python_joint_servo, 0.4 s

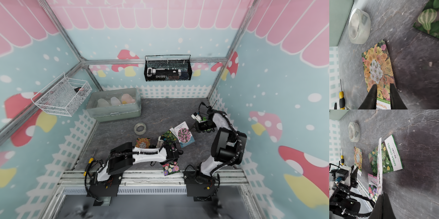R joints -18 98 70 -76 -47 -32, 283 -269 131, 7 74 -67, 16 -67 -72, 0. L joints -78 128 91 -82 -43 -62, 180 21 53, 58 51 -64, -19 -68 -71, 19. Camera -53 -77 797, 62 0 -78, -1 -100 0
right.servo_j([-0.312, 1.714, 1.222, -1.325, -0.815, -0.566])
right.gripper.move(0.000)
left.servo_j([-1.358, 2.233, 1.591, -1.439, -0.745, -1.090])
left.gripper.move(0.019)

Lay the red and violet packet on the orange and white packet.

right.servo_j([-0.312, 1.711, 1.222, -1.325, -0.815, -0.566])
left.servo_j([-1.432, 1.969, 1.308, -1.040, -0.869, -0.627])
left.gripper.move(0.020)
